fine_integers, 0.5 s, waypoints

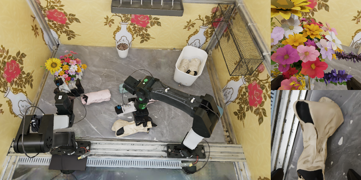R 134 -26 142, -20 21 -96, 95 30 -13, 90. L 322 341 144, 98 17 -11, 19 -96 20, 91. Camera -191 -14 927, 52 -1 -85, 2 -100 3
13427,-2607,14198,-17090,-22837,-684,8975,32238,34082,14444,22813,4391,20837,9100

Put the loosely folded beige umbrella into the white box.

14226,-1017,10380,-17115,-21726,-904,9060,32237,34090,14453,22811,4395,20843,9100
